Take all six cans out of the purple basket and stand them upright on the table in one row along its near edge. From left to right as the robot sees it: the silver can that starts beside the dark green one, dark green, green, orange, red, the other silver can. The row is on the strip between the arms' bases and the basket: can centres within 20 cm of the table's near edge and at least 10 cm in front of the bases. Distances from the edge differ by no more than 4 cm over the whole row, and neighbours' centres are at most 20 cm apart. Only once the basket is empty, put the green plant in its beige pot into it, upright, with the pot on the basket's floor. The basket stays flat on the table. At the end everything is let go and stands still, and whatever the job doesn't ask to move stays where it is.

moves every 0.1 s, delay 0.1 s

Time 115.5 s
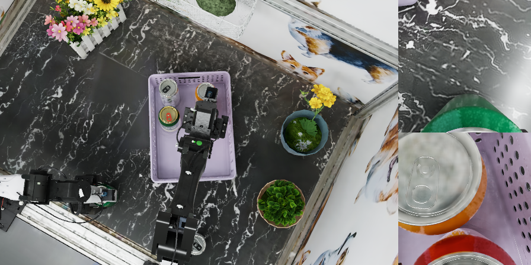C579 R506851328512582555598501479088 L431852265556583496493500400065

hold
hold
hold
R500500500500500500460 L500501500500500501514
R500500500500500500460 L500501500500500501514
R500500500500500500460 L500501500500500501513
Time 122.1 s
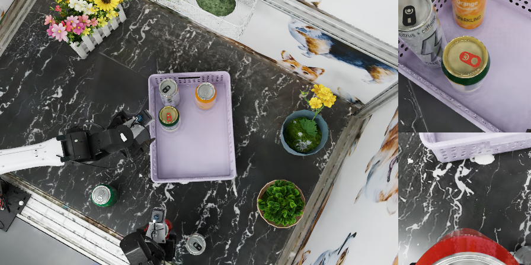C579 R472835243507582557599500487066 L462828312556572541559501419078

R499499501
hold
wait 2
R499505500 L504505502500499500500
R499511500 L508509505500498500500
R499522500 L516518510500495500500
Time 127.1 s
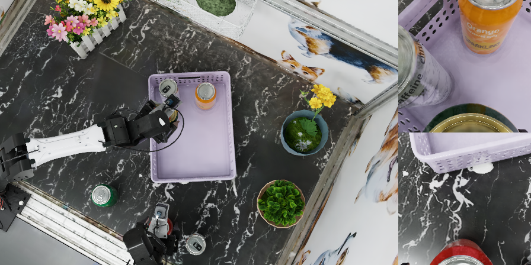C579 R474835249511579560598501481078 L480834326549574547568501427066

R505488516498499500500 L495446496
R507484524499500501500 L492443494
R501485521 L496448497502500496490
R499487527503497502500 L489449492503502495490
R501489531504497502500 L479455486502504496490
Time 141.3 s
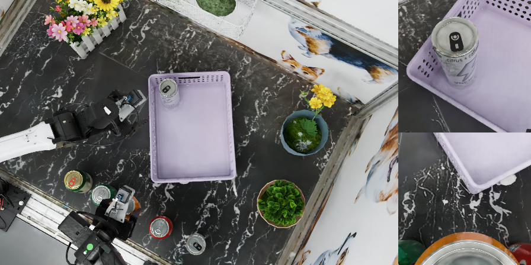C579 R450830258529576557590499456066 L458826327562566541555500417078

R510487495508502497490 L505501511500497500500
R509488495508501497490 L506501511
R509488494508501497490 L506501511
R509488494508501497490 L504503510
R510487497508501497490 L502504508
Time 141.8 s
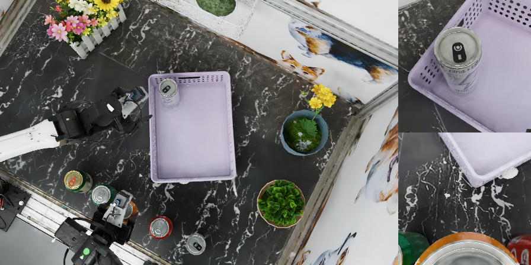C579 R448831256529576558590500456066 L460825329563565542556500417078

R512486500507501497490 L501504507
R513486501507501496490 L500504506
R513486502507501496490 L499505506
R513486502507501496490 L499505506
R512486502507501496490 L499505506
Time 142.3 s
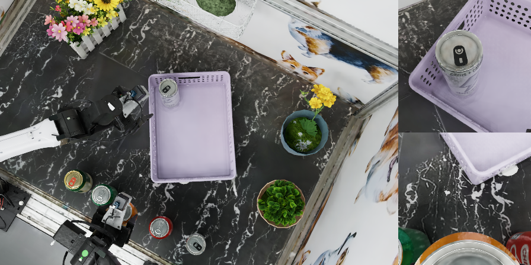C579 R448830255529576559590500456066 L461825330563565543556500417078

R511487502507501497490 L499504504
R508491502505500497490 L499503502
R505495501503500498490
R501498501
hold
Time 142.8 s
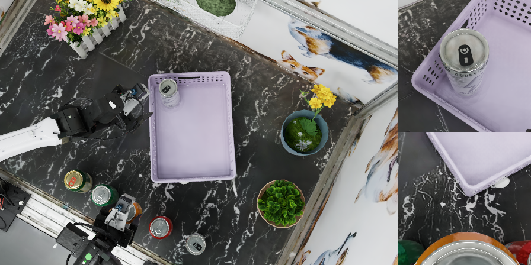C579 R451827255532571563589500455066 L461826331562566543557500418078

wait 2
R499506500 L503503502
R499511500 L506506505
R499521500 L513512509
R497528501 L517516513
R496536502 L523519517
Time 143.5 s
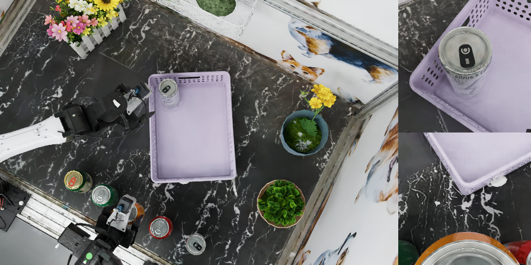C579 R453833255534571562589497455066 L463831333560568543558501418078

R494540503502500503490 L528519519502500497500
R492532504502500503490 L524512516502501496500
R491526506502500504490 L524510514502501496500
R490519507503500505490 L522507513502501496500
R493518505502500504490 L524506513502502495500
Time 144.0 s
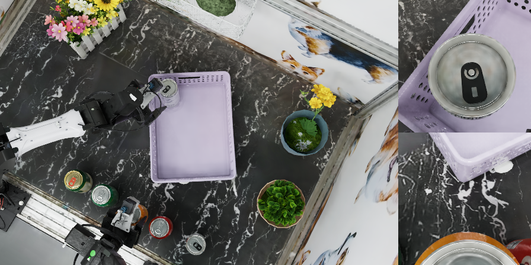C579 R452845255533571562589498455066 L471840339558568544559501419078

R495514504 L518506510501502496500
R496512503 L515507508501502497500
R496510503 L514504506501502497500
R497510503 L514502506501502497500
R497509502 L513502504501502498500
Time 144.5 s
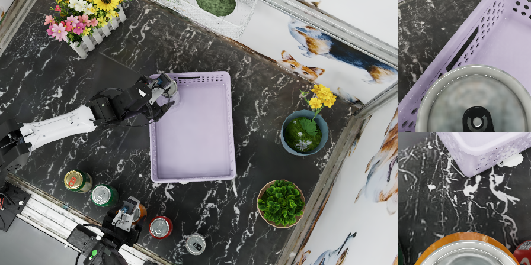C579 R452849255532571562589499455066 L475844343559567545560501420078

R497508502 L511503504501502498500
R498507502 L510504503501503498500
R498507502 L509505503501503498500
R499507501 L509504504501502498500
R499506501 L508501503501502498500
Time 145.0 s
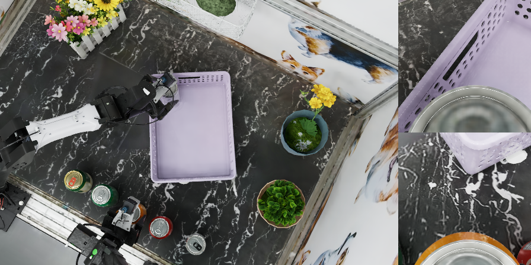C579 R452851255532571563589500455066 L478846345559567545560501420078

R499504501 L507498501501503498500
R499504501 L506497500501503498500
R499504501 L505497500501503498500
R499504501 L505498499501502498500
R499504501 L504498499501502498500
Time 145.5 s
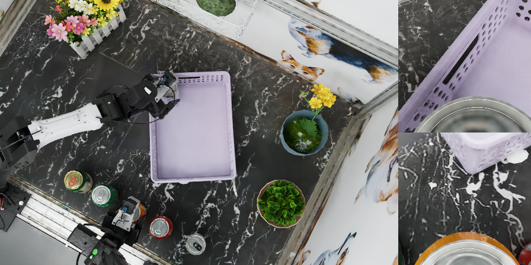C579 R452851255532571563589500455066 L478846345559567545560500420078

R499504500 L504499499
R499504499 L503500499
R499504498 L501501499
R499504498 L500503499
R499504498 L499503499
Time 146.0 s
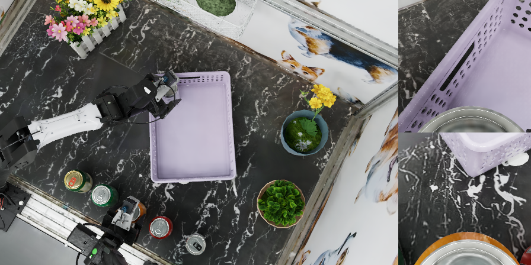C579 R451851256532570564589500455066 L480845345562565545559500419078

R499503498 L499504499
R499503498 L499504499
R499503498 L498504499
R499503498 L498503499
R499503498 L499502499
R499503498 L499502499
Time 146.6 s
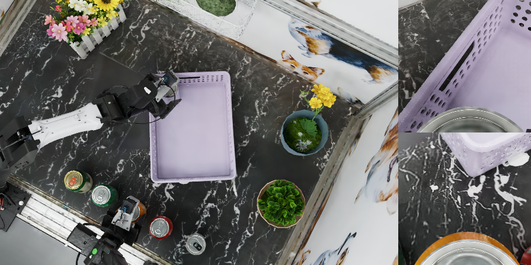C579 R451851256532570564589500455066 L480846345561565544559500419078

R499503498
R499503498
R499503498
R499503498
R499503498
R499503498498500501514 L500500499500500500460
R499503498498500501514 L500500499500500500460
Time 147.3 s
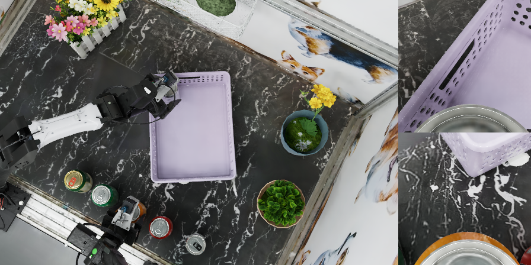C579 R451851256532570564590500455066 L480846345561566544559500419058

R499503498498500501513 L500500500500500500460
R501499499 L500500500500500500460
R503496500 L500500500500500500460
R503496501 L500500499500500500460
R503490501 L500493499
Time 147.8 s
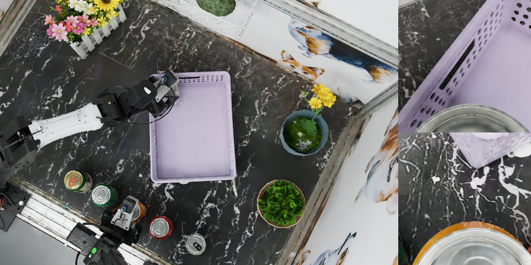C579 R450853255530573562590500456078 L479846345561566544559500419057

R503485501 L500486500
R502474501 L500471500
R501465502 L500457500
R500452503 L501434501
R503445501 L505414502502500496490
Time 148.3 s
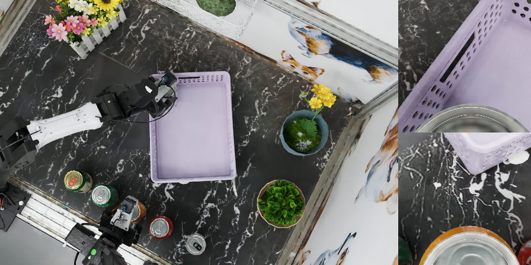C579 R450845255529572563590502456078 L478843344557570542558501419057

R505459500 L506424503503500494490
R513460498499500496500 L500426500503500495490
R519459497498500495500 L492434497
R528453499498500496500 L478433489501501499490
R535453499497500497500 L467428483502502497490
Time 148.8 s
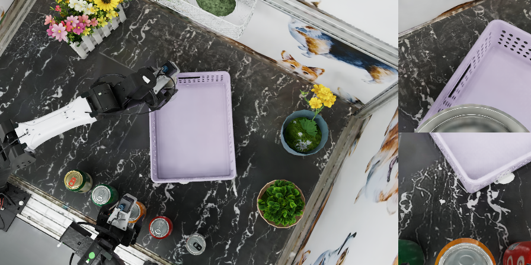C579 R453828256530572563589503455078 L480819344560568543558500419057

R540467496495500496500 L456447477502502497490
R538479496494499495500 L452452474503502495490
R533487496494497495500 L454453475505502492490
R520491498495496497500 L475449486507502488490
R519494499496496498500 L482452488508502486490
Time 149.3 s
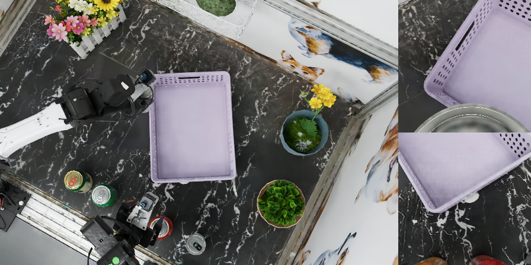C579 R469819255535573558587497450078 L460818334553576538557502418057

R522496500496497499500 L481458488508502485490
R529497501496499500500 L472467482507503487490
R519498502498498500500 L480462488507502487490
R516499504497496500500 L483457489508502485490
R518501505497496500500 L483458488508502484490
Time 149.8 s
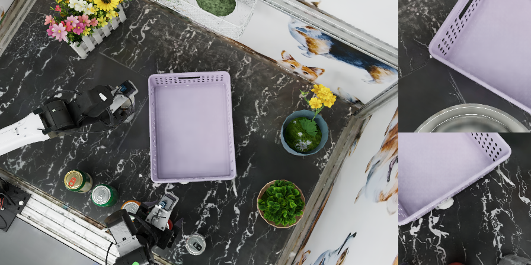C579 R480819254538576553586493449078 L449820329554575537556501417057

R526500505498498501500 L473466483507503486490
R517499505499496501500 L481465487507503487490
R515497507500494501500 L483465487507503487490
R517498509499494502500 L483468487508503487490
R526499509499496502500 L475474482507503488490
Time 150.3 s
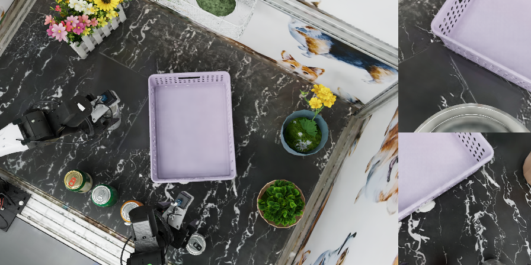C579 R491820253540579547583491446078 L437822322556574537554501416057

R516497509501495502500 L483471486506503488490
R514497511501492501500 L483470487506503488490
R517496511501492502500 L482472486507503488490
R527496510501494502500 L473479482506503489490
R518496512502494501500 L481476486506503490490
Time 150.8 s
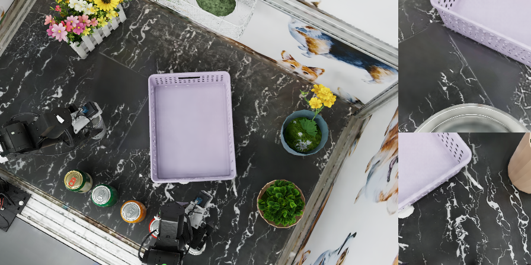C579 R503820252539582543582490443078 L424825314558573536552500415057

R516493515503491501500 L482476487506503489490
R519493516503490501500 L480479485505503490490
R530491514503492501500 L472486480505504491490
R521488515505492499500 L481482485505503492490
R521485518505490499500 L480483485504503492490
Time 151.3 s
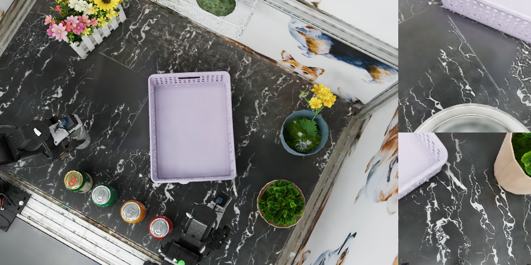C579 R513824251535586537583490445078 L413826307561571535550500414057

R523485517505489499500 L478487484504503493490
R532485515505491499500 L469493480504504493490
R524487515505491498500 L477489485504503494490
R523487516505489499500 L477489485503504494490
R526486516505489499500 L477491484503504494490
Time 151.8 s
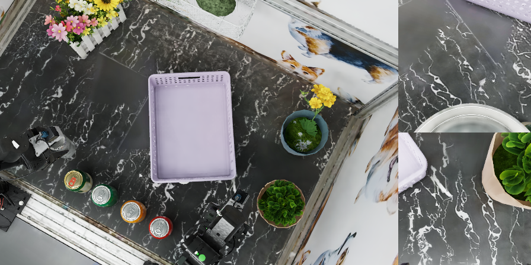C579 R522824252530587538586492451078 L402828301563570535548500412057

R531486515505490499500 L473495482503504494490
R525488513504491498500 L476494484503504495490
R519488514505490498500 L482492487503503495490
R517487513505491498500 L486491489503503495490
R517488512505492498500 L488493490502503496490
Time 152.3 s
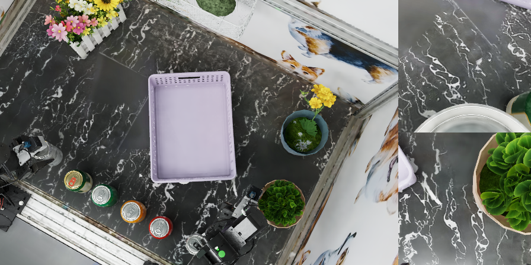C579 R531823253526588539589493456078 L392829295566568533545500411057

R515489511504493498500 L489492492502502496490
R512490511504493499500 L492490494503502495490
R509489511505494499500 L495489495503502494490
R508490510504495499500 L496488496503502494490
R507491509504496499500 L497488496503502494490
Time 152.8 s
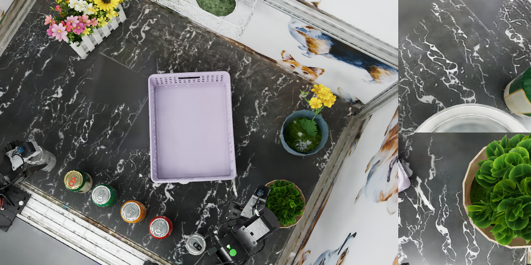C579 R535823253524588540591493460078 L388831293565569532544500410057

R509491509504496499500 L496488496503502494490
R509491508504496499500 L496488496503502494490
R507491508504496499500 L499487497503502494490
R505491508504497499500 L501487498503502494490
R503491508504497499500 L503486499503502494490
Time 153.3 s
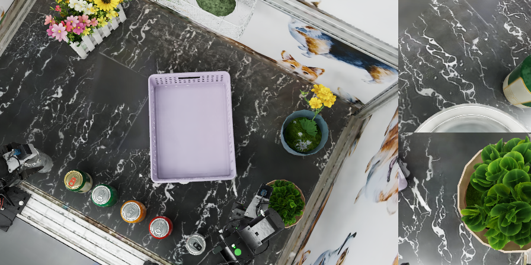C579 R537823254524589540592493461078 L385832291565569531544500410057

R503491508504498499500 L504485500504502493490
R503491508504498499500 L504485500504502493490
R503491508504498499500 L504484500504501493490
R503493507504498500500 L504486501503501493490
R502496505503499500500 L504488502502500495490
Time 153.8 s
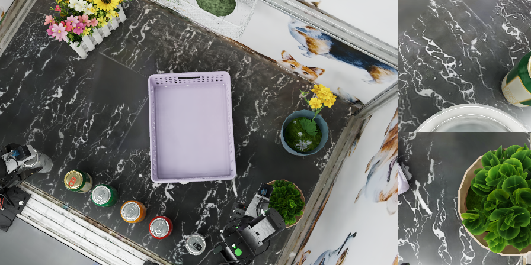C579 R538821255523587542592493463078 L385831290567568530541500409057

R501498503 L504489503502500495490
R501499502 L504491503502500496490
R501499502 L503492502501500497490
R501499501 L502494501
L501495500
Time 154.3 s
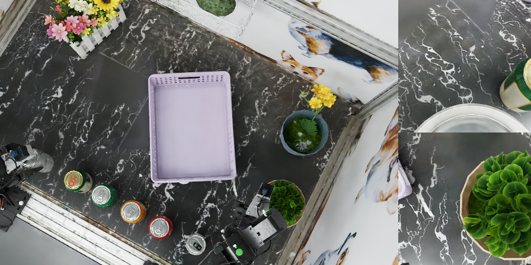C579 R538821256523587544593494463078 L386830291569565531541500409057

L500496500
L500498500
hold
hold
hold
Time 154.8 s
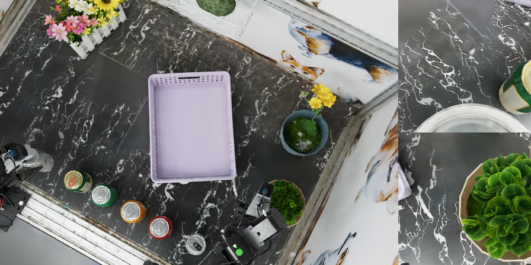C579 R538821256523587544593494463078 L386829291570564531541500409057

R501506503500500500460 L500506500
R502511506500500500460 L500512500
R505523511499501500473 L500523500
R507535515498502501494 L499535500
R510544519498502501500 L499540500
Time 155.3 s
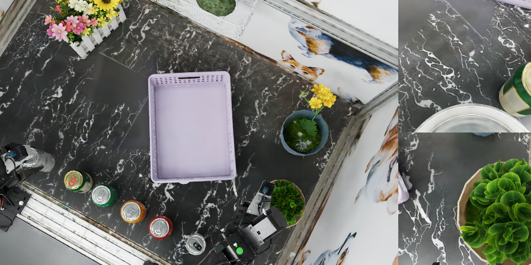C579 R539824258523586545593494464034 L387832291571563532541500409057

R513543519499503500500 L499535500
R514537518500504499500 L500526500
R512526514500504498500 L501519501
R511521512500503498500 L501516501
R509519509500503498500 L501516500
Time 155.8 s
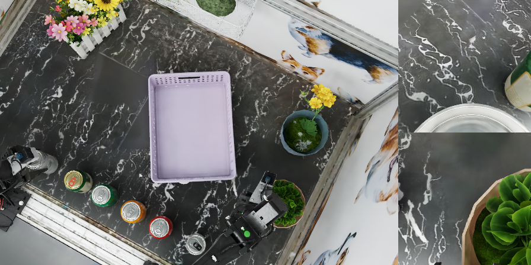C579 R543837265523587544593495463034 L386841291570564531541500409057

R507520507 L500516500
R504520505 L500515500
R503518504 L499514500
R502515503 L499513500
R502515502 L499512500
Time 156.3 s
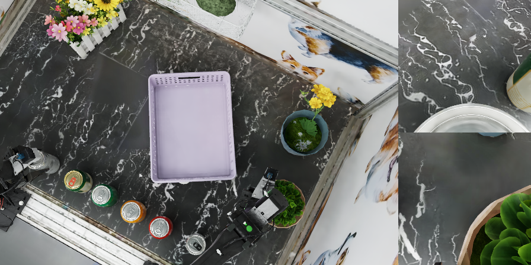C579 R545842268524586545592494462034 L386843291571563532541500409057

R501515501497501501500 L499513500
R501517501497501501500 L499513500
R500517501497501501500 L499513499
R499514500497501501500 L499512499
R499512498498502501500 L499511499
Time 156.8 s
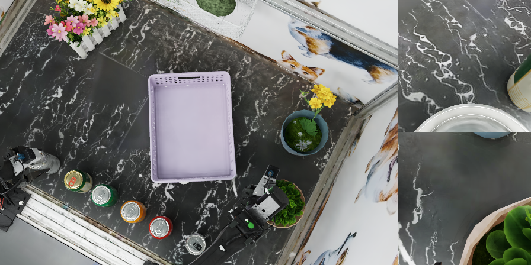C579 R546844270524586545592494462034 L386844291571563532541500409057

R498510497498502501500 L499511500
R498510497497502501500 L499511500
R498509496497502501500 L499509500
R498509497497502501500 L499505500
R498508497498501501500
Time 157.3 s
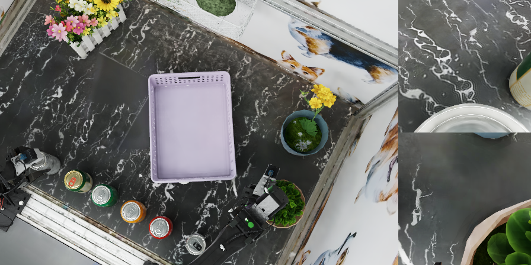C579 R546845269525586544592493461034 L386846291570565531541500409057

R498506498
R500503499
hold
hold
hold
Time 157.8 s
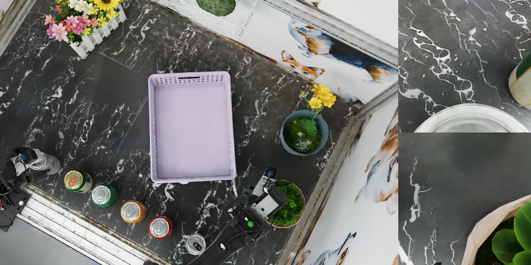C579 R545847269525587543592493461034 L386846291570565531541499409057

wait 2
R500499500500500500466 L500500500500499500514
R500500500500500500466 L500500500500499500514
R500500500500500500486 L500500500500500500512
R500499500500500500494 L496504500
R500499500500500500494 L495507498499500504500
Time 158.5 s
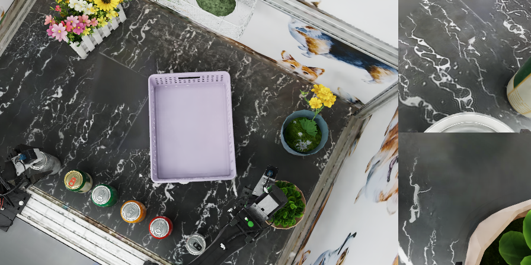C579 R546847269525587543592493461007 L388844291572561532541499409070

R500500500500500501494 L495507498499500504500
R500493500 L495505498499500504500
R500485500 L495503498499500504500
R499471500 L496498498499500503500
R501456502 L498493499499500503500
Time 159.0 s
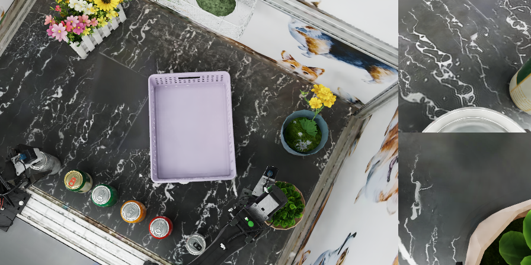C579 R545845268523588541592495461006 L387845291570563532542500409070

R502461503 L499492499
R498458504 L499492499
R492457504501499499495 L498492499
R489447506 L498490499499500502500
R492454506502498497495 L499491499
